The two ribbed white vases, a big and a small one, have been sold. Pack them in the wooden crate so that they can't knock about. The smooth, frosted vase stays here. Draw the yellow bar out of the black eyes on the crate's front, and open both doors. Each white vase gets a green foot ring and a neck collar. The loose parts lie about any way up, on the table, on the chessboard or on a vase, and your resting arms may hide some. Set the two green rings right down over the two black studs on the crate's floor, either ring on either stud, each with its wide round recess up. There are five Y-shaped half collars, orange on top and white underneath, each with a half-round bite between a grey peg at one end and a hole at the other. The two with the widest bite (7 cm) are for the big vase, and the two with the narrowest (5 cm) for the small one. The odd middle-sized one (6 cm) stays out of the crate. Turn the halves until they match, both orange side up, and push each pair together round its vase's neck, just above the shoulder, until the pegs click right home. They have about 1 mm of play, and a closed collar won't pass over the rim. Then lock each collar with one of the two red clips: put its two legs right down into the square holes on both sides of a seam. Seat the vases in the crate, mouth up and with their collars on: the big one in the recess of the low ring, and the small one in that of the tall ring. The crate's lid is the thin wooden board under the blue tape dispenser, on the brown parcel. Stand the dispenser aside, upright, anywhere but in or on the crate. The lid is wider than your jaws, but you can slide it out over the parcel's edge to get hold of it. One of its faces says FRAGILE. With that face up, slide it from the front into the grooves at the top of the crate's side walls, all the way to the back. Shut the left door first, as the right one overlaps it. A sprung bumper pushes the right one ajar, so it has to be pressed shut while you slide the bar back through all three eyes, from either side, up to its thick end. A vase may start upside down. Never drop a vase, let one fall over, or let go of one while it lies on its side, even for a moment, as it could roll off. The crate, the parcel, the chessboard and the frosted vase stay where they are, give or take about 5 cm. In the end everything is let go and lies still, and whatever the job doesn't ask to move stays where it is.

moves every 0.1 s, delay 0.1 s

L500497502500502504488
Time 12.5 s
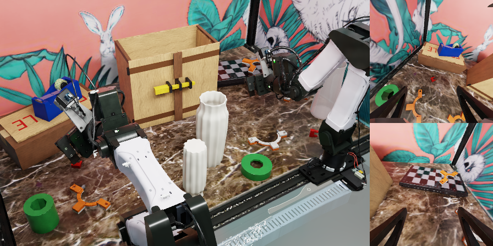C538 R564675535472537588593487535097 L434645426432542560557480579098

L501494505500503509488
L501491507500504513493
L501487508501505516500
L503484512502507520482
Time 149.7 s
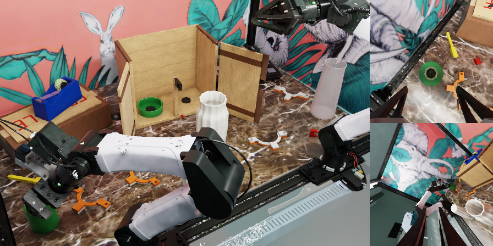C538 R542589459405503469486584552024 L420670397443578526541499591097

L500514497498498497500
L500513497498499497500
L500513497498499497500
L500512497498499498500
L500512497498499498500
L500512497498499497500
L500513497498499497500
L500513497498499497500
L500512497498499497500
L500513497498499497500
L500512497498499497500
L500512497498499498500
L500512497498499498500
L500512497498499497500
L500513497498499497500
L500513497498499497500
L500512497498499497500
L500513497498499497500
L500512497498499497500
L500512497498499497500
L500512497498499497500
L500512497498499497500
L500512497498499497500
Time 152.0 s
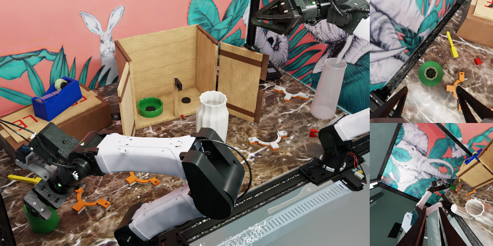C538 R542589459405503469486584552024 L420671397443578526541499591097

L501511497
L501508498
L500503499
hold
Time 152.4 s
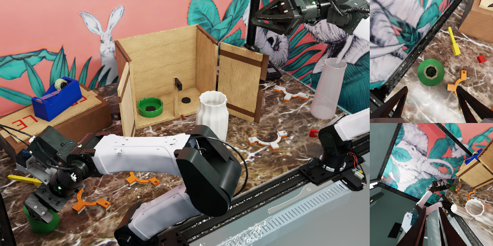C538 R542589459405503469486584552024 L421674396445580525540499592097

hold
hold
L500502499
hold
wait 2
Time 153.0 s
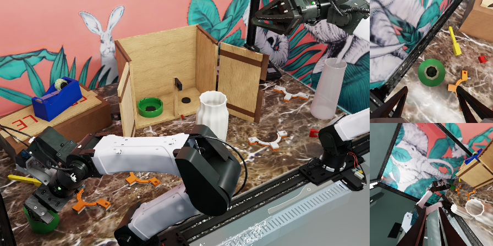C538 R542589459405503469486584552024 L420674396445580524540500592097

hold
L493503502501500503500
L486506504502500505500
L484513505501500505500
L484516506501500504500
L488510504501500503500
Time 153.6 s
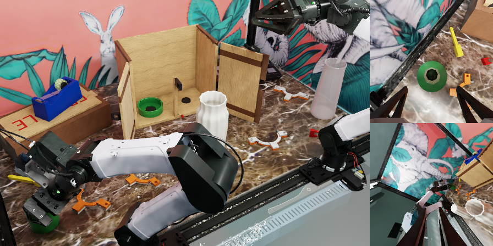C538 R542589459405503469486584552024 L418678397444579525540500592097

L488505504501500504500
L487501505501500505500
L488505506501501503500
L491509504
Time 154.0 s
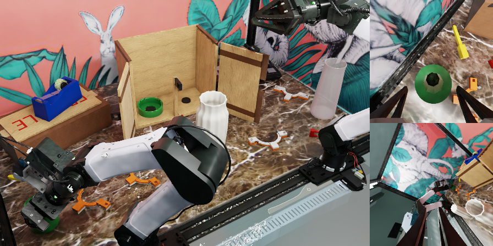C538 R542589459405503469486584552024 L415682398443579524539500592097

L493507504500500501500
L493504504
L493502504
L494502503
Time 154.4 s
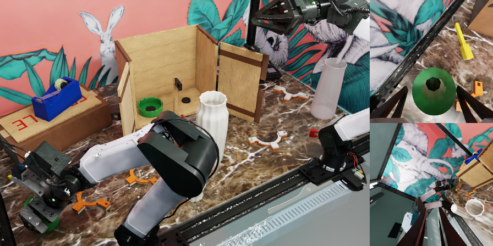C538 R542589459405503469486584552024 L414685398444579524539501592097

L495503503
L497504503501501500500
L497505503
L498503503
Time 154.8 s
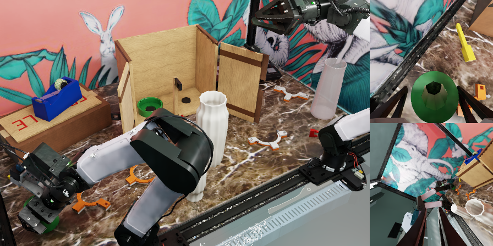C538 R542589459405503469486584552024 L412687399443579523539501592097

L499501503
L500499502
L500499502
L500499502
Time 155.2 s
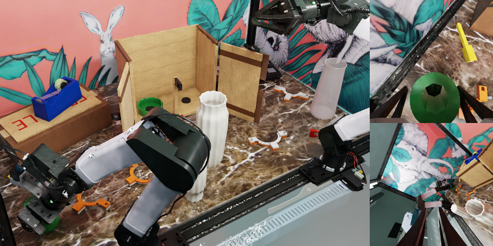C538 R542589459405503469486584552024 L412687399443579523539501592097

L500499502
L500499502
L500499502
L500500503
L500500502
L500500502
L501500502
L501500502
L503501501500501498461
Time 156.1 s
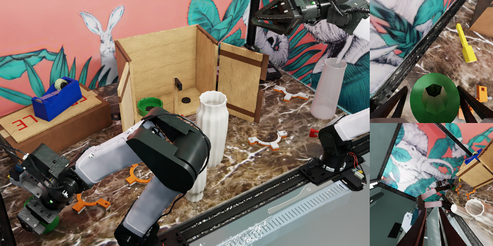C538 R542589459405503469486584552024 L412687399443579524539501592097

L504503500499501497461
L505494501499501497478
L506485500499501496489
L505473499499501497489
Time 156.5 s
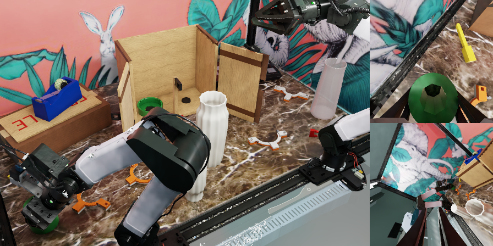C538 R542589459405503469486584552024 L413687399444580523539500592070

L501461501500501500489
L495455503502501504490
L492455505503501506490
L494472504502501504490
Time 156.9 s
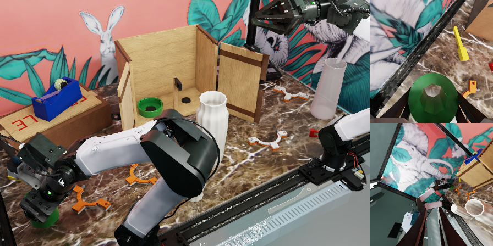C538 R542589459405503469486584552024 L413679398445580523539500592070

L497485504
L497493503501501501490
L496496503
L496496503
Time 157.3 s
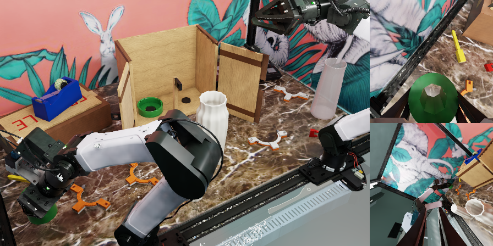C538 R542589459405503469486584552024 L413677399445580523539500592070

L496495503
L496494503
L496493504501501503490
L496493504502501503490
L495493503502501503490
L495493503501501503490
L495493504501501503490
L495493504502501503490
L495493503502500503490
L495492503502501503490
L495492504502501503490
L495492504501501503490
L495492504502501503490
L495492503502501503490
L500490507505504501490
L505487511509507499490
L509485514512509497490
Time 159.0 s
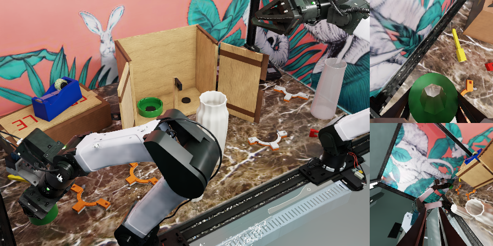C538 R542589459405503469486584552024 L414678399447581524540499592070

L511481516514511496490
L515472519519512496490
L517463521523512496490
L522455524527512495490
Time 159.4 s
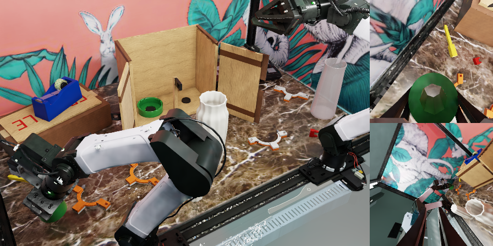C538 R542589459405503469486584552024 L418677400455582536543485589070

L527451527529512494490
L533451529529511493490
L537452529529511492490
L531458525524509493490
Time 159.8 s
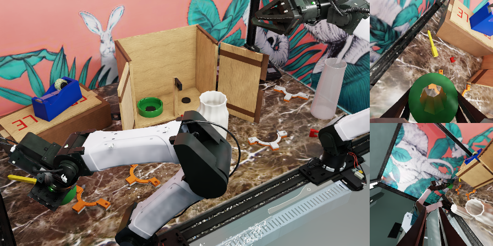C538 R542589459405503469486584552024 L425668405462574556547463580070

L531458525522509493490
L532456526522509493490
L533455525521509494490
L534451526522509495490
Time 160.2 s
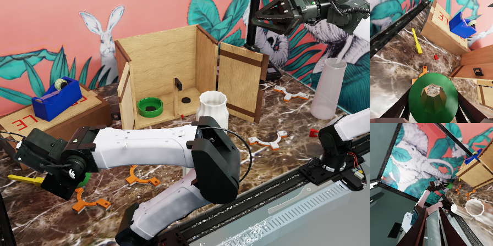C538 R542589459405503469486584552024 L432660410470565570546446570070

L536449526522509495490
L535451524522509495490
L533448524522509497490
L531446524522509499490
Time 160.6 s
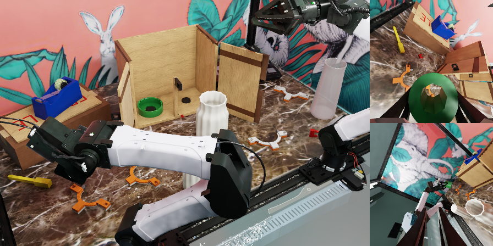C538 R542589459405503469486584552024 L441650416476554580547434559070

L531443524522509502490
L531444525523506500490
L533446525524503498490
L531450523523503496490
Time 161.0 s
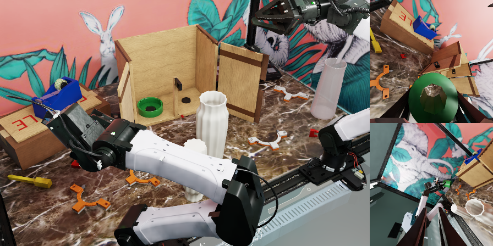C538 R542589459405503469486584552024 L451639422483540590549424543070

L524457518521501494490
L516458515519500494490
L516456514519500495490
L520451514522502497490
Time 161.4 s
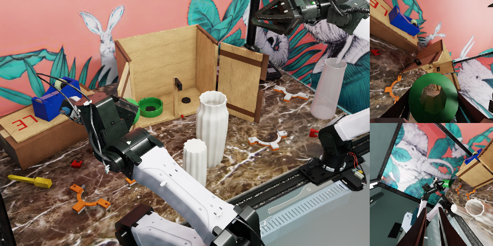C538 R542589459405503469486584552024 L462631429493525596543414526070

L523448514524502498490
L521447513524501498490
L521446514525501497490
L519445516526500496490
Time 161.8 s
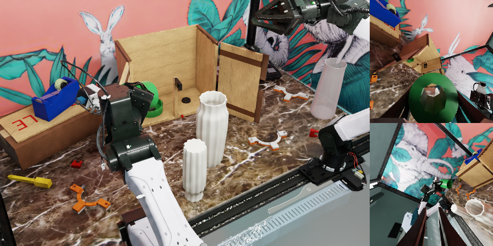C538 R542589459405503469486584552024 L472624434503514599541409511070

L516449515524499495490
R494500503499503500500 L512452513523499495490
R488501505499505500500 L509453509523498495490
R482501509499507500500 L510452505524500495490
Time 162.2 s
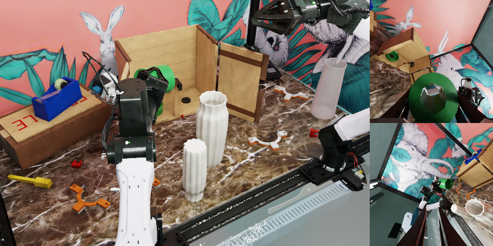C538 R541589460405503470486584552024 L481617440509500600536407497070

R478501511500508500500 L514451504524502495490
R476500508500507500500 L514451502524503494490
R475497503501506501500 L514452501524503494490
R476494497501504502500 L513454499523504494490
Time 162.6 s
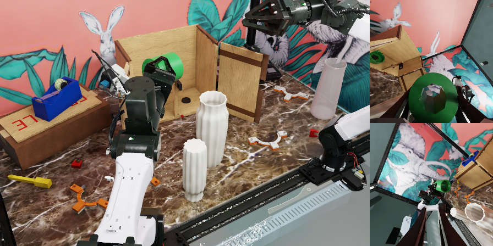C538 R535590460404504473490585551024 L486612443513488598531406484070

R476491495502503504500 L513454498524504493490
R476491494502502504500 L512455496524505493490
R477490493502502504500 L510457494524505493490
R480490494502502503500 L507458492523504494490
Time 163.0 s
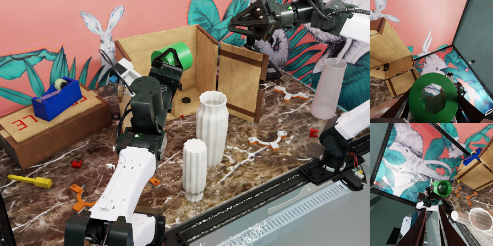C538 R527592458404506472491586551024 L491608446517476596526407472070

R483489495502502503500 L506459490522504494490
R486487497502502504500 L506461489520504495490
R489486497502501505500 L505464489518503495490
R492486495502500505500 L504470490516503496490
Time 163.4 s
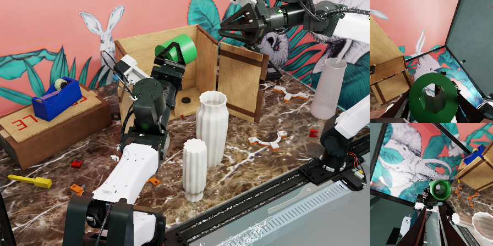C538 R521594456404508472492586551024 L493604447518465592521410462070

R494485493501499505500 L504475492515503497490
R495485491501498505500 L503480494513503497490
R494485491501498505500 L503481495513503497490
R495485494502499505500 L502479493512503498490
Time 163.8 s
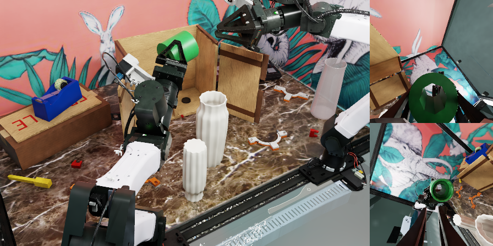C538 R520594454405507470491586550024 L494604449519461590518411457070

R497485496502500505500 L502477490512502498490
R499485498502500505500 L502476488511502499490
R500484498502500505500 L502475487511502499490
R500485498502500504500 L501477488510502499490
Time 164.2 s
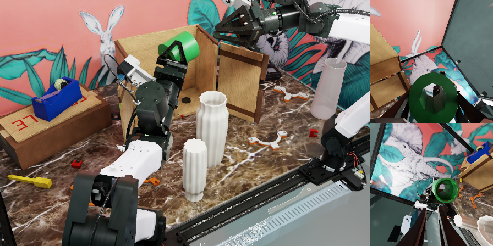C538 R519594453405507470490586550024 L495605450519459589517412456070

R500485498502500504500 L501479489509502499490
R500486498501500504500 L501480489508502499490
R499488498501500504500 L501480490508502500490
R499489498501500504500 L502481490508502500490
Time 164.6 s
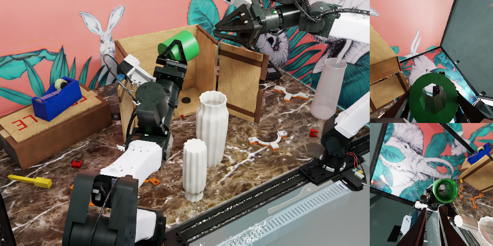C538 R519593453405506470490586551024 L495604450519458589517412455070

R499489498501500503500 L502481490508502500490
R499489498501500503500 L502481490508502500490
R499489498501500503500 L502480490508502500490
R499489498501500503500 L502480490508502500490
R500489498501500503500 L502481490508502500490
R500489498501500503500 L502481490508502500490
R500490498501500503500 L502481490508502500490
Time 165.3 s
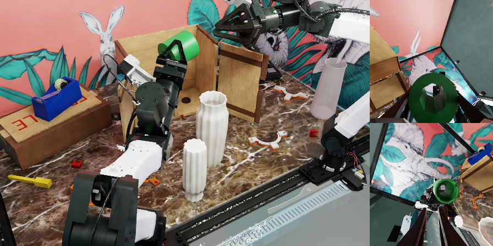C538 R519593453405506470489585551024 L495604450519458589517412455070

R500492498 L501481490508502500490
R500492498 L501481490508502500490
R500492499 L502482490508502500490
R500492499 L502483491507502500490
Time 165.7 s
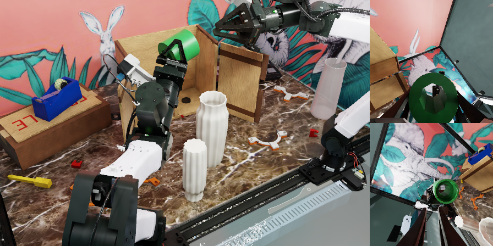C538 R519592453405506469489585551024 L495603450519457588517413454070

R500492499 L502484491507502500490
R500492499 L501485492506501500490
R500492499 L502485492506501500490
R500492499 L501485492506501500490
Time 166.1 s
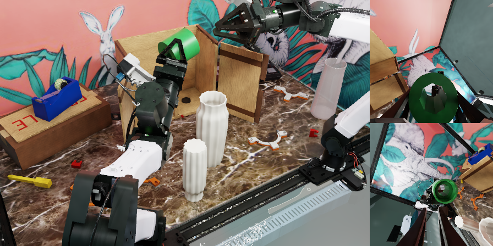C538 R519592453405506469489585551024 L495603449519456588516413453070

R500493499 L501485492506501500490
R499497499 L501485492506501500490
L501485492506501500490
L501485492506501500490
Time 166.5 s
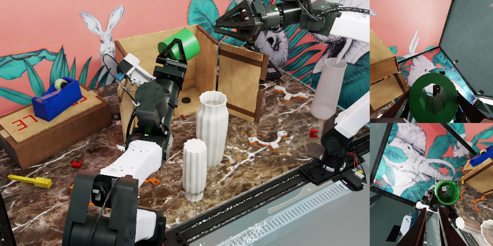C538 R519590453405504469487585552024 L495603449519456588516413453070

L501485492506501500490
L501486493505501500490
L501489494504501500490
L501492497503501501490
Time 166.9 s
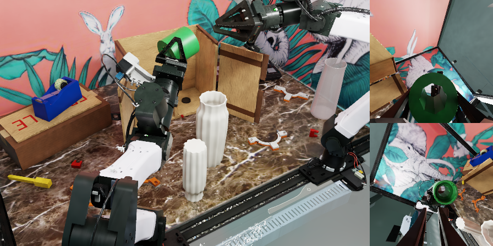C538 R519590453405504469487585552024 L495601448519454587516414451070

L502494498
L502495499
L501495499
L501495500
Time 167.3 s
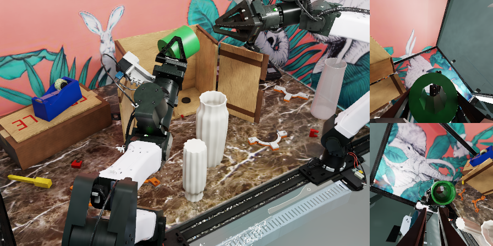C538 R518590453405504470487585552024 L495600448520453586516415449070

L501496500
L501496500
L501496500
L501496500
L501496500
R493499499500501501500 L501496500
R485497498500502502500 L500496500
R478499495499502502500 L500496500
R476499494 L500496500
R485496497499502503500 L500496500
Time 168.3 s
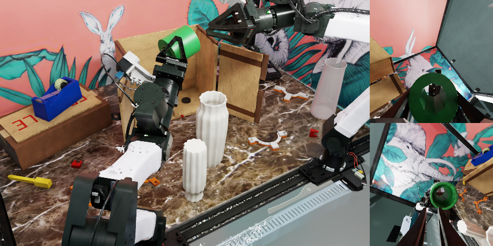C538 R512592450405504469487585551024 L495600448520453586516415449070

R488493499500502503500 L500496500
R489491501500502503500 L500496500
R487493498 L499496500
R487496497 L499496500
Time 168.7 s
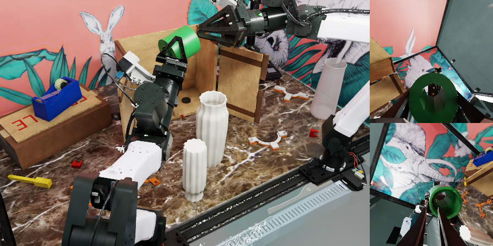C538 R509592449405503470487585550024 L495600448520453586516415449070

R490497498 L500496500
R492495499 L500496500
R494494500 L499496500
R494494500501500502500 L499496500
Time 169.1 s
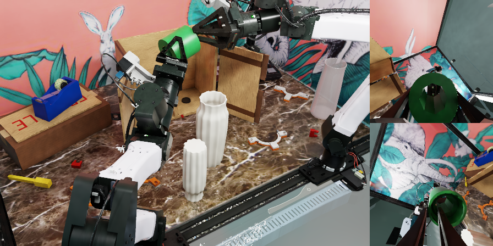C538 R505592448405503470487585550024 L495600448520453586516415449070

R494495500 L499496500
R495496499 L499496500
R496496497 L500496500
R498495498 L500496500
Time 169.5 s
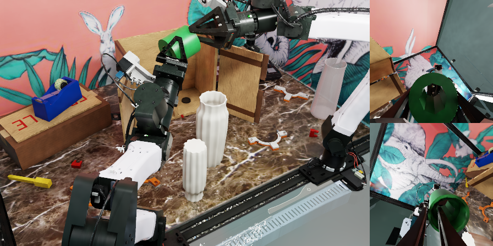C538 R503592448405503470487585550024 L495600447520452586516415449070

R499495499 L500497500
R499495501
R499496501
R500496501
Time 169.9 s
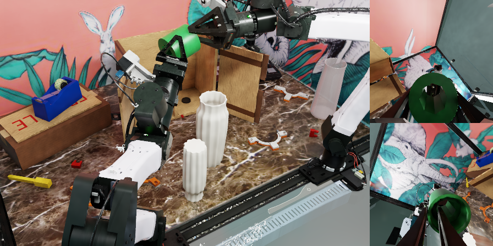C538 R503592447405503469486585550024 L495599447520452585516416449070

R500496501
R500497501
R500497500
R500497500
R500497501
R500497501
R500497501
R500497501
R500496501
R499495502
R500497501
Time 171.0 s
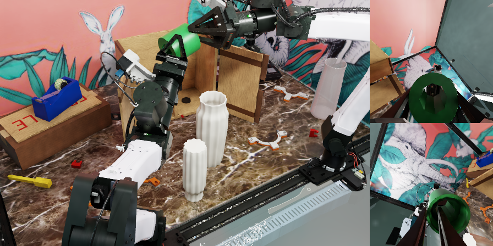C538 R503591447405502470486585551024 L495599447520452585516416448070

R500500501
R500502500
R500502500
R500502501
R500502501
R500502500
R500502500
R500502501
R500502501
R500502500
R500502500
R500502501
R500502501
R500502500
R500502500500500499476
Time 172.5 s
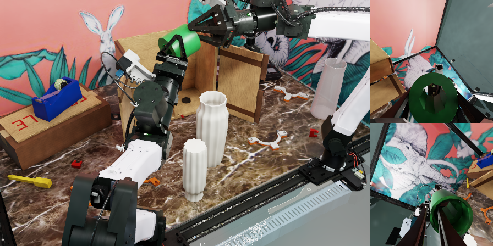C538 R503590447405502470485585551024 L495599447520452585516416449070

R500502500500500499476
R501502500500500500491
R501503499499499499492
R501503499498499499492 L500502501
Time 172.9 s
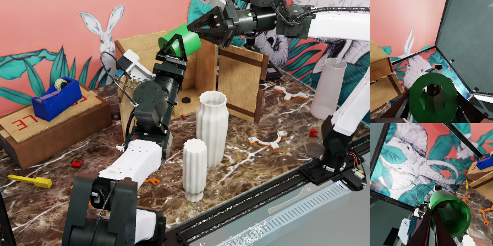C538 R503590447405501470485584552008 L495599447520452585515416448070

R501503499 L500503502499499501514
R501503500 L500504502499499501513
R501503500 L498511497496499501510
R501501500 L497520493493500501500
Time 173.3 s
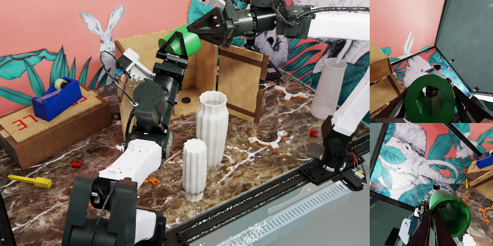C538 R503591447405502470486585551008 L495598447520451585516416448082

L494526485493499500500
L493530482494499500500
R500501503 L493531485495499500500
R500501504 L494529491494499500500
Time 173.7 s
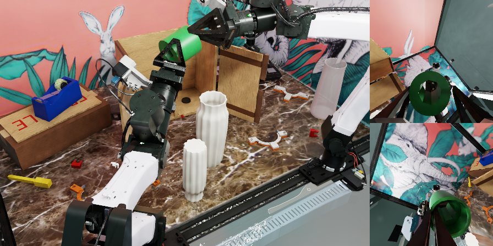C538 R503591445406502467484585550008 L494600440520451585517416448082

R500501505 L495524493495499499500
R500501505 L497522495496500499500
R500502504 L497522497495500499500
R500501502 L498525500494500500500
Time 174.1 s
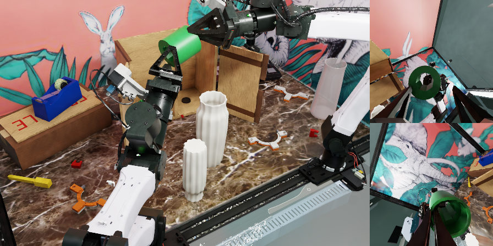C538 R503591446405502468485586549008 L492600434519448583516418445082

L498526501493500500500
L499527504492500500500
L502527508492501500500
L505525511492502500500
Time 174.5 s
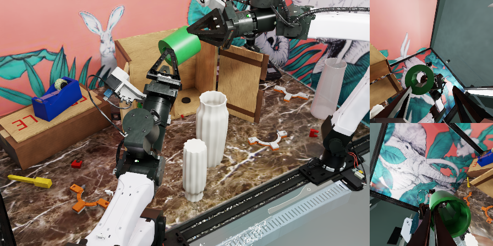C538 R503591446405502469486586550008 L491599431518445581516420442082

L505525512492502500500
L504524511492502500500
R501498500 L503524511493501500500
R501498500 L503523510493501500500
